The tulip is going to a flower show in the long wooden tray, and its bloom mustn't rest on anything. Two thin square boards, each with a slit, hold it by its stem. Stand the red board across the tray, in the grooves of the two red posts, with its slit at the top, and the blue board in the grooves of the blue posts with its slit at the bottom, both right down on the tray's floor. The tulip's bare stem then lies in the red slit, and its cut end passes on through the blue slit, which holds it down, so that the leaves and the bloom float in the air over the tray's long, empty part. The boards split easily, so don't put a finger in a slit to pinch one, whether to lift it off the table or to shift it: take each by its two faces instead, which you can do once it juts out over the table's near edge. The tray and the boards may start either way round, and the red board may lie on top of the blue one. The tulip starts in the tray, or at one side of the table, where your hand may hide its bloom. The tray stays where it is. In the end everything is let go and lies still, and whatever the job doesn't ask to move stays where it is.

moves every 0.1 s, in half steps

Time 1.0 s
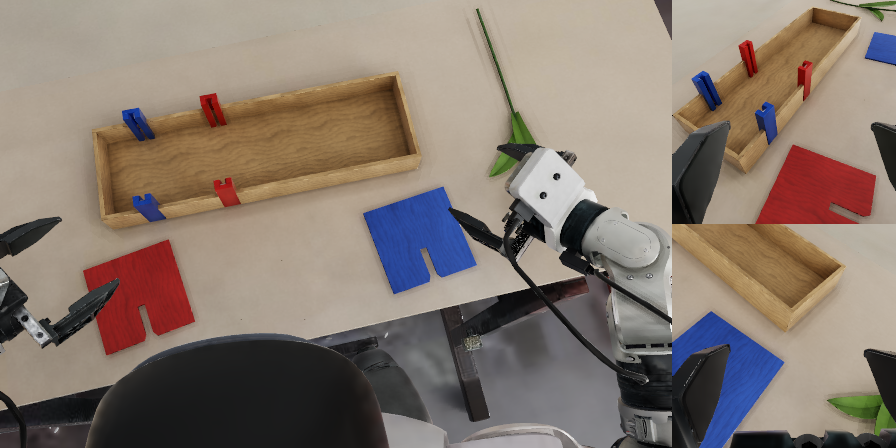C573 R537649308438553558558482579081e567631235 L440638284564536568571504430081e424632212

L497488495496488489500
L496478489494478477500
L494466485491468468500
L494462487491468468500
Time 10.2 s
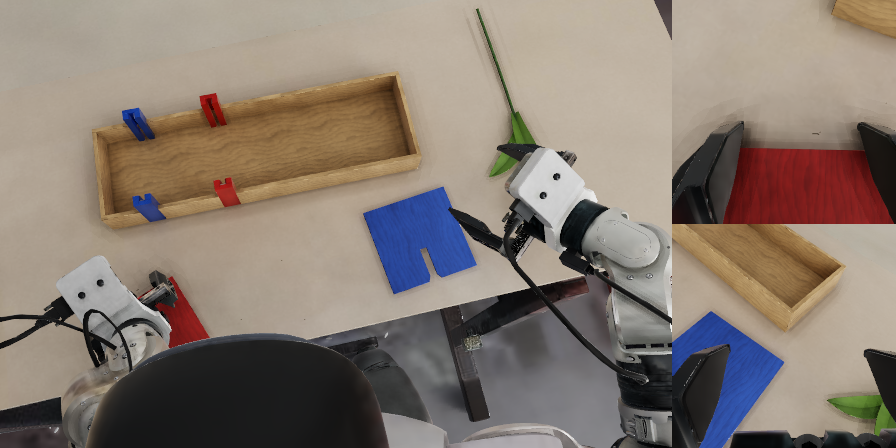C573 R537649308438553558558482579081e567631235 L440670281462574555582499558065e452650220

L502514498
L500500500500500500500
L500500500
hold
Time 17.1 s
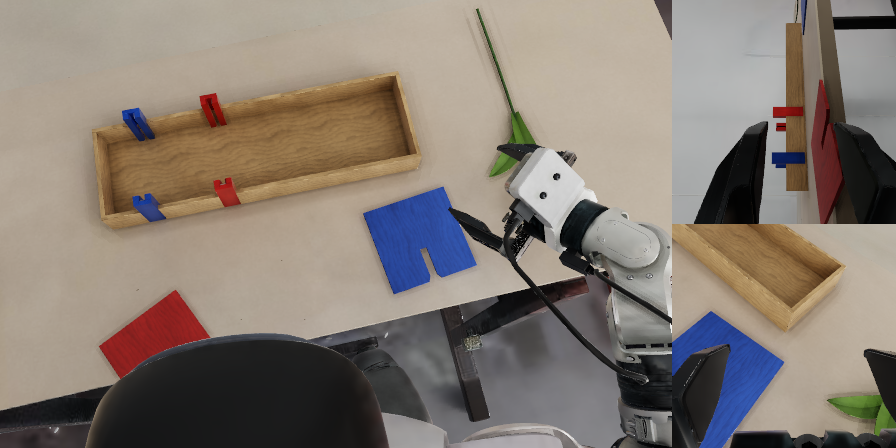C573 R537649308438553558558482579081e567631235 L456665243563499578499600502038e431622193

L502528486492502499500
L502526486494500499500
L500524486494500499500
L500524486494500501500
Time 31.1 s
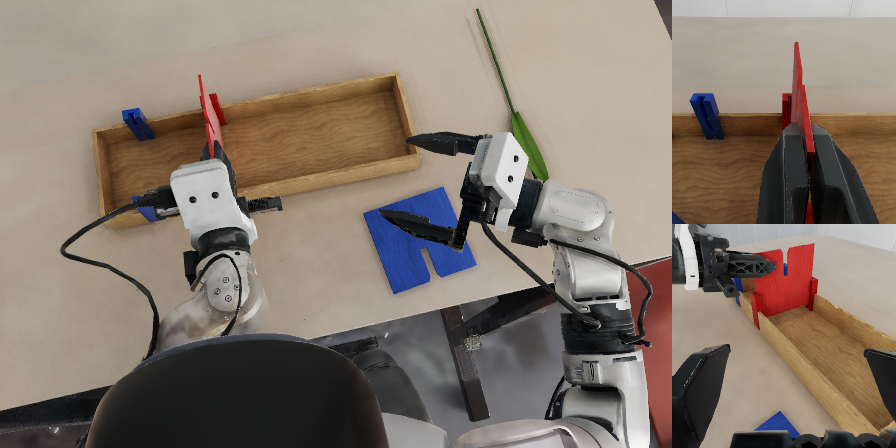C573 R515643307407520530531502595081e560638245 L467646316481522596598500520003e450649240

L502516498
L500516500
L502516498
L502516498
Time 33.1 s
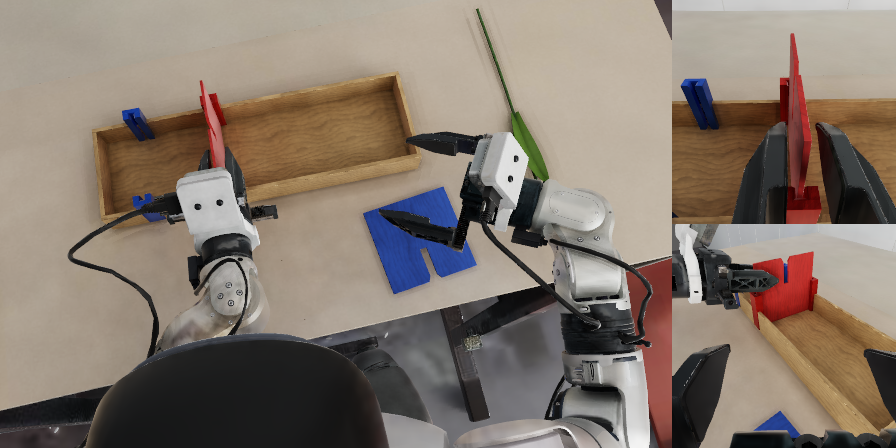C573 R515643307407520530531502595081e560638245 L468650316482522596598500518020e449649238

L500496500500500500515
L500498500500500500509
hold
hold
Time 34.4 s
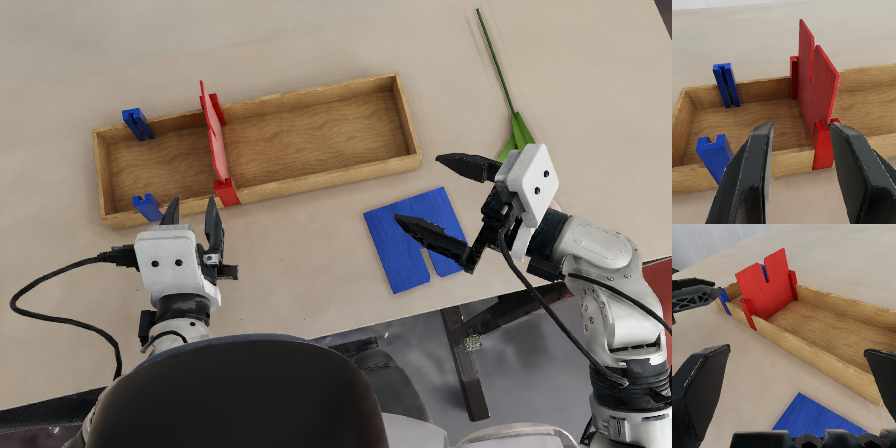C573 R521639302416526548554523581081e564636235 L462648300498527596600503501031e436644223

R530474477469536503500 L442478462494544497500
R530478479469536503500 L439474465497542495500
R527488482470536499500 L436468469499542496500
R525498484468536495500 L432466472500540498500
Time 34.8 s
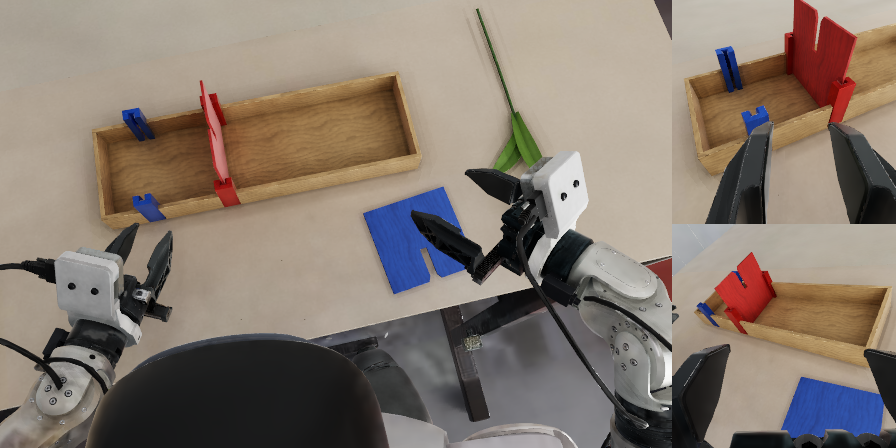C573 R526635299428535560570535563081e565634232 L452647291524534591597500474031e422627209

R518514491469536489500 L428464471500540500500
R511526498472534483500 L426464471502540502500
R500548512478530474493 L422466470501542504500
R490564525481524466493 L420470468499542504500
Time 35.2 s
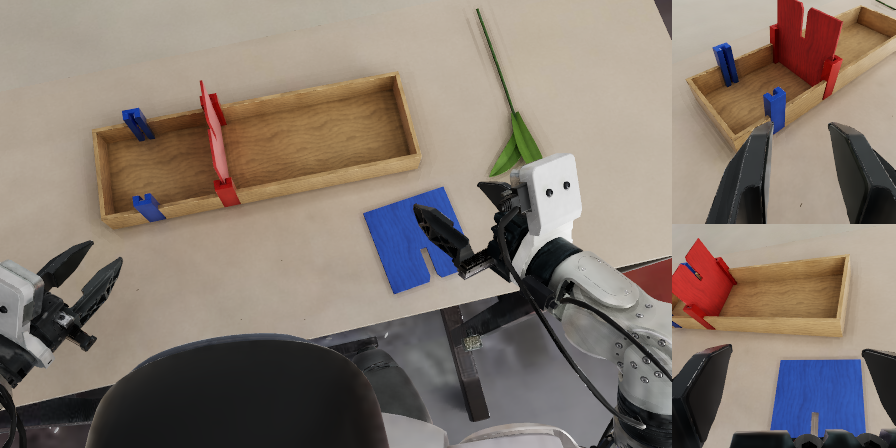C573 R528640301447551567585532543076e565634235 L441643285548536580586498449031e420616204

R480576533486518463491 L422476468497538506500
R476580534490512464495 L426480467495534503500
R483572530493510468500 L442484474497524504500
R489572529493510468495 L460488485499512504500
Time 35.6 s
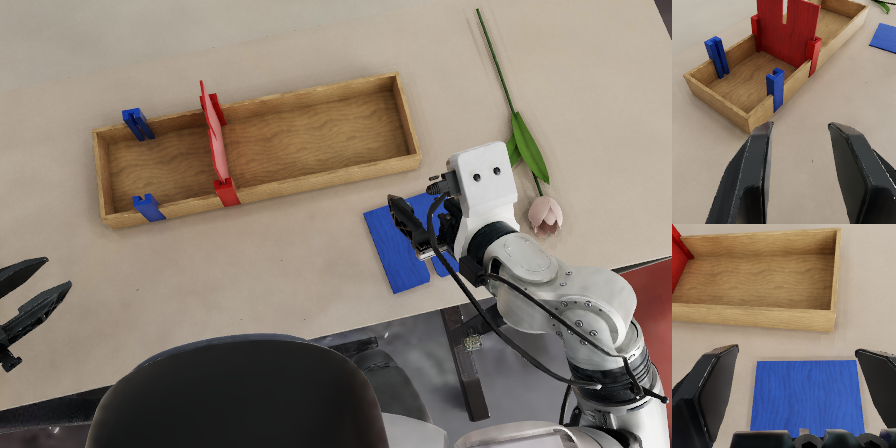C573 R523649305460562568591518538070e563636242 L432641280562538568575497434031e418613206

R491566529493508470495e479510537 L477492494
R491562527493508472500e480510535 L486492502
R495552519494506477500 L487492504
R500544514491506482500 L487492504
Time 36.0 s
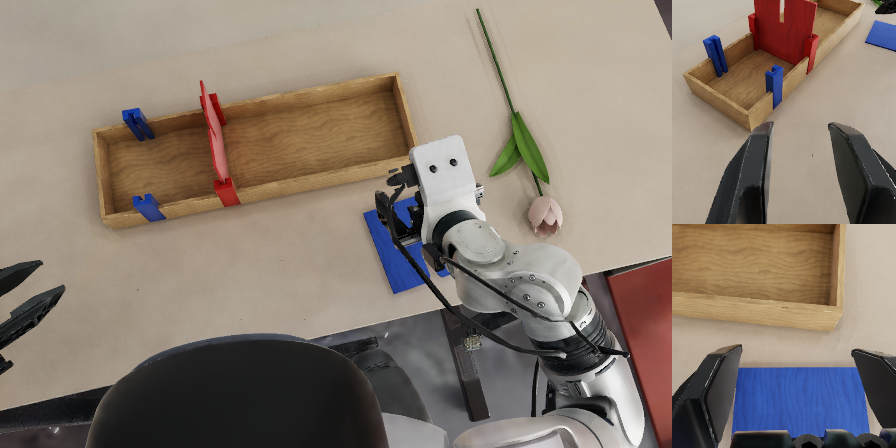C573 R520659310472570566594505534066e559638249 L431641279564538567573497432031e418613207

R503538509488504486500 L487492502
R505534507486504489500 L489492502
R504530503487502492500 L494494501
R502526502489502494500 L498498502
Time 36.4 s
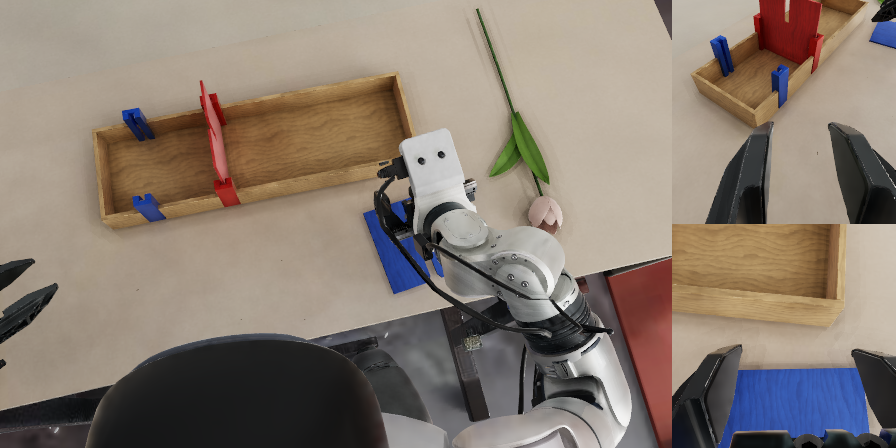C573 R521663312478575562595501533066e557638252 L429640279563539568574498432031e418612207

R498524500489500494500
R498522502489500494500
R498522502491500494500
R498516500492500497500
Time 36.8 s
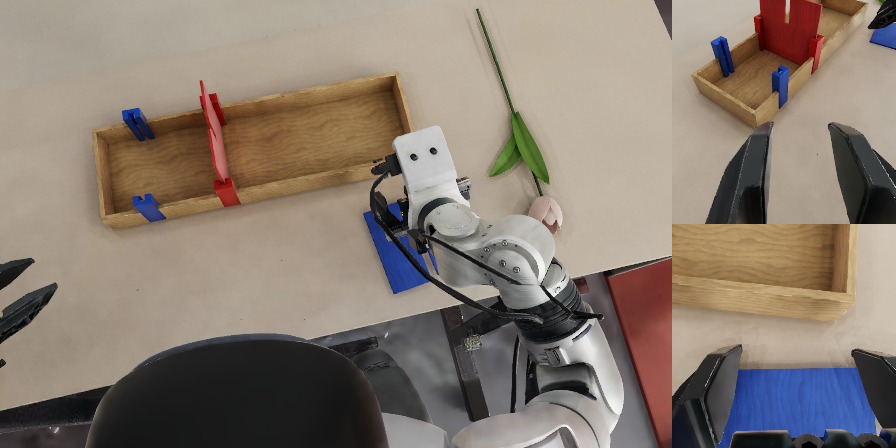C573 R521666312480579558594500533066e555639254 L429640279563538568574498432031e418612207

R500508500
hold
hold
hold
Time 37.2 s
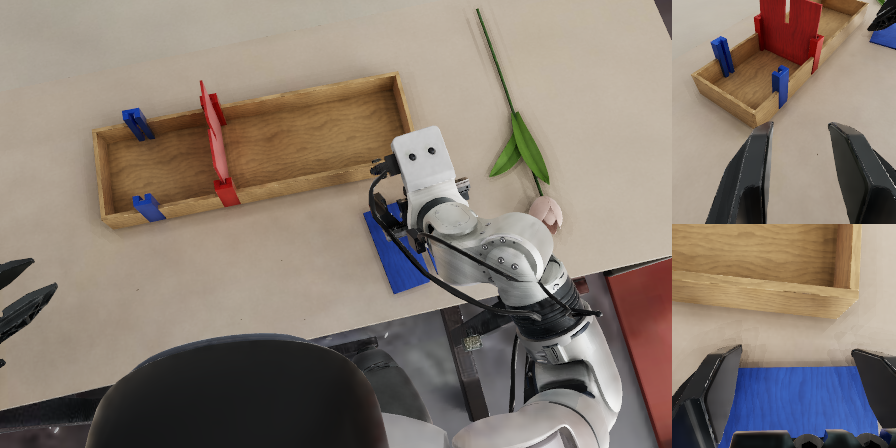C573 R521667312480580557594500533066e555639254 L429640279563538568574498432031e418612207

hold
R500514500
R500526500
R503534496502504500500
R507534493
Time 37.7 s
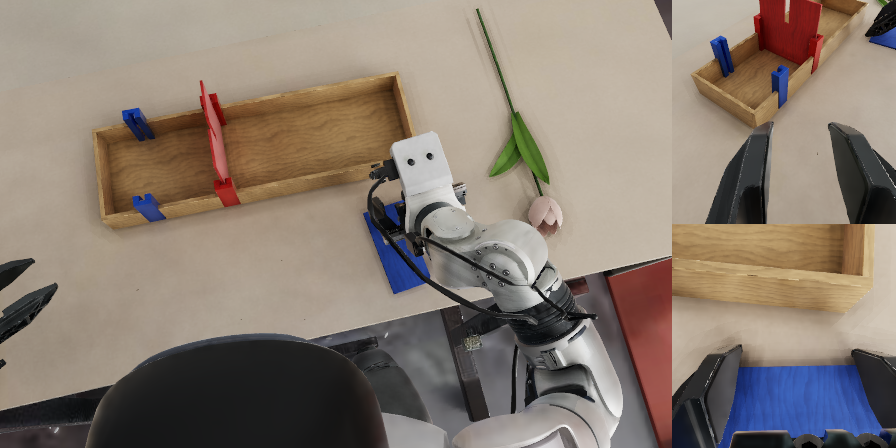C573 R520670312480580557595501532066e555639253 L429640279563539568574498432031e418612207

R514522476502508498500
R522520453497508493500
R527516438495514495500
R530516434493518495500
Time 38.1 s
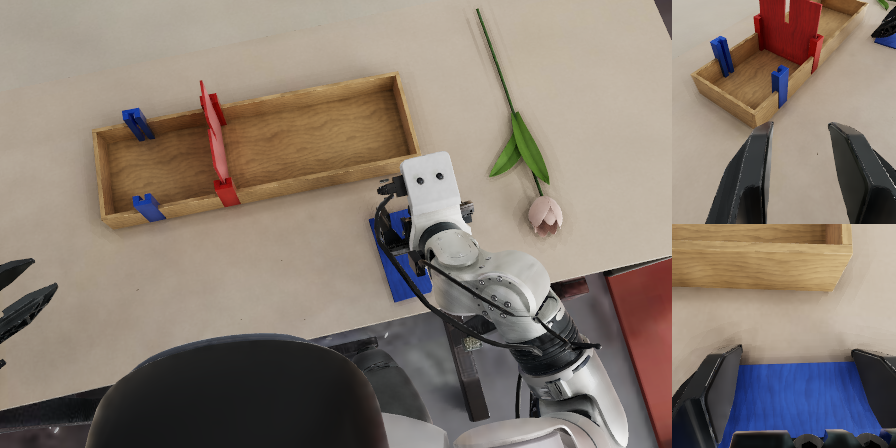C573 R523670307484576563597501524066e556641246 L429640279563539568574498432031e418612207

R521516451492512497500
R518516454490510496500
R518518454490512496500
R519518450490514496500
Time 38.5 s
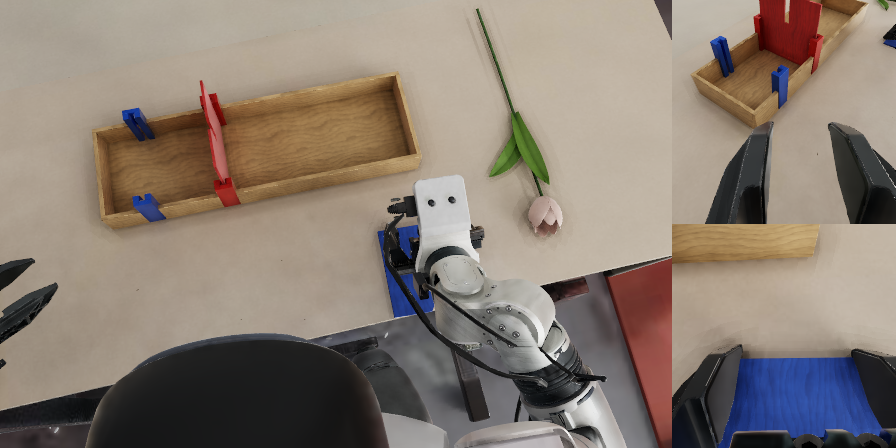C573 R526670302490576564599501515066e556642240 L429640279563539568574498432031e418612207

R513518462492508497500
R510518463490506498500
R510520465490504498500
R510520463490506498500
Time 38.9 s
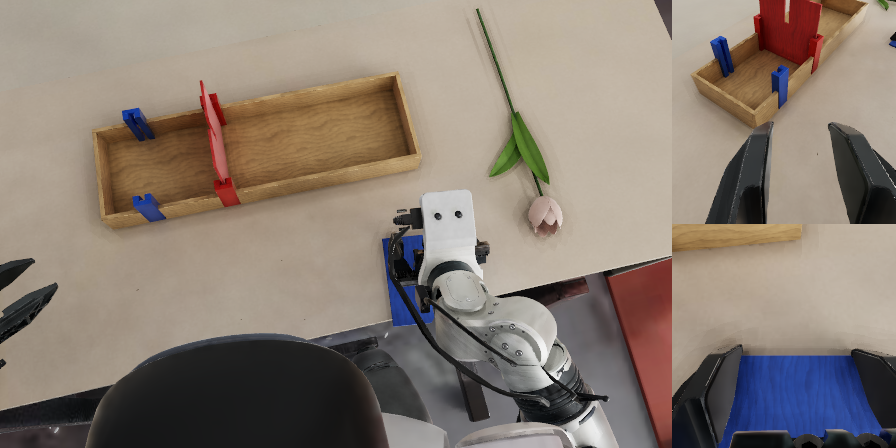C573 R527670299492576565599501511066e556642236 L429640279563539568574498432031e418612207

R508520465490506496500
R508520465490506496500
R510520463490506496500
R510520467490504496500
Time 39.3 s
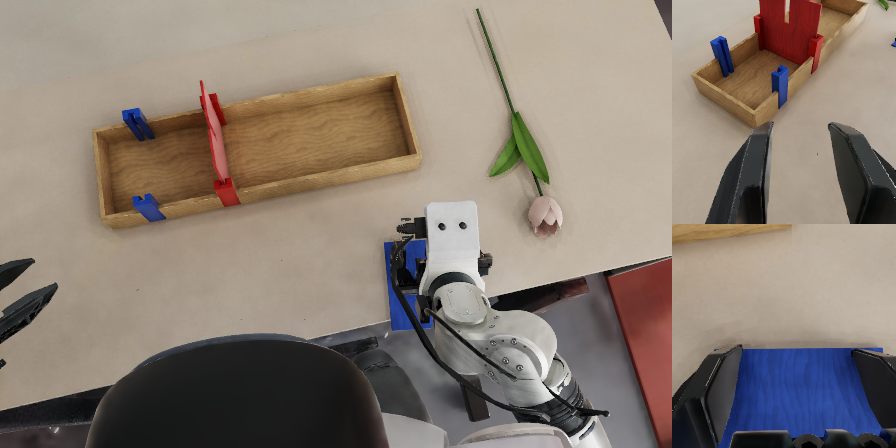C573 R528669296494576565600502507066e555643233 L429640279563539568574498432031e418612207

R507520473490502496500
R506520479490500496500
R506522479491498494500
R506522479491498494500
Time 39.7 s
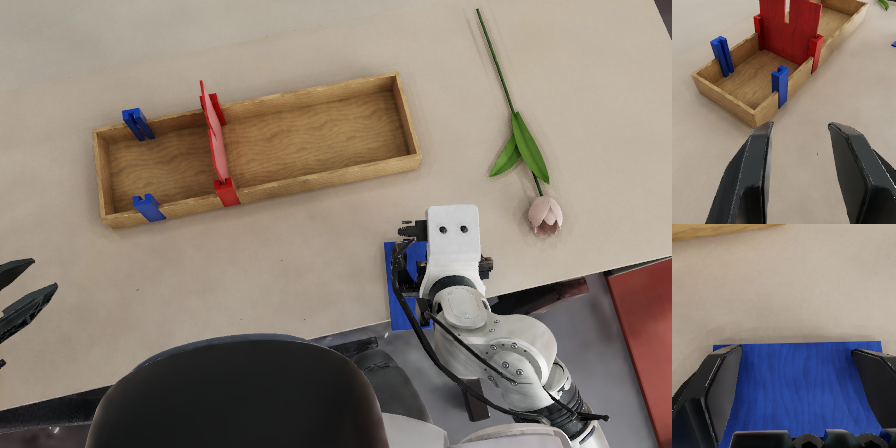C573 R528669295495576565600502506066e555643232 L429640279563539568574498432031e418612207

R506522479490498496500
R506520479490498496500
R506520479490500496500
R506520479489498494500
R505482495499500496500
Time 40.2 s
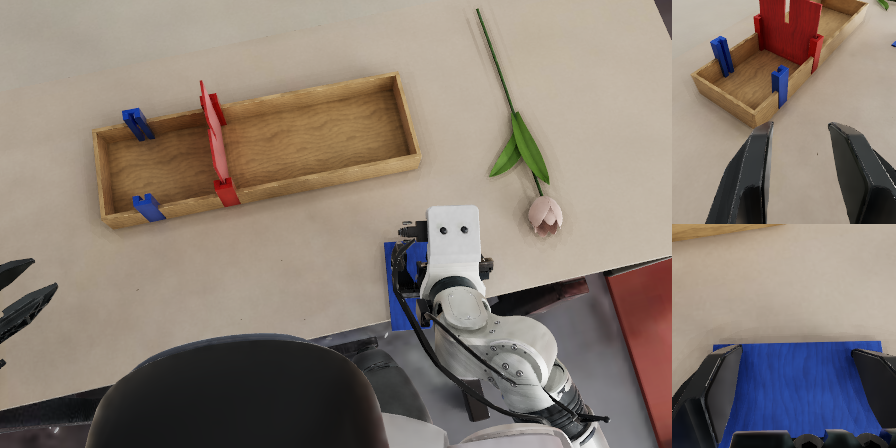C573 R528669295495576565600501506066e555643232 L429640279563539568574498432031e418612207

R502442513507500495500
R501454516504500499500
R498484512498500502500
R504516503488502498500
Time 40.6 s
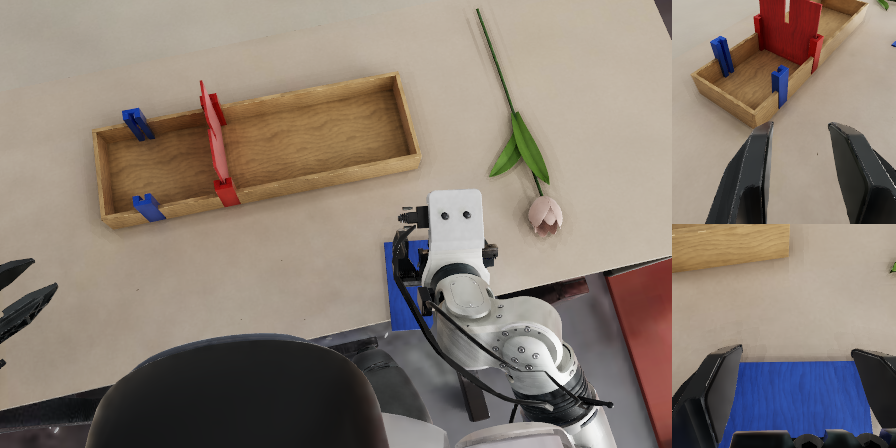C573 R528663298496575566600500506066e555643237 L429640279563539568574498432031e418612207

R503520505490502498500
R499520504490500498500
R499522504490500498500
R499516504492498499500
